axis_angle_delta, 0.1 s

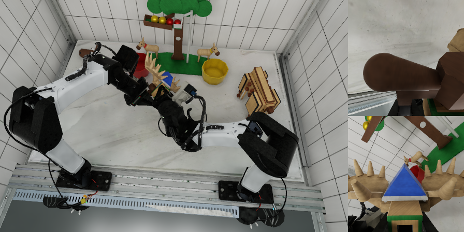R 311 25 199, 95 28 -17, 3 -58 -81, 31. L 278 73 165, -1 -60 -80, 55 -67 50, 12. Camera -147 -41 847, 48 3 -88, 7 -100 1

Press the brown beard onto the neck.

right position: -0.2 0.9 0.4; rotation: 0.71 0.00 0.71 2.1; gripper: 0.0
left position: -1.6 -0.7 0.9; rotation: -0.61 0.59 -0.53 9.5; gripper: 0.0
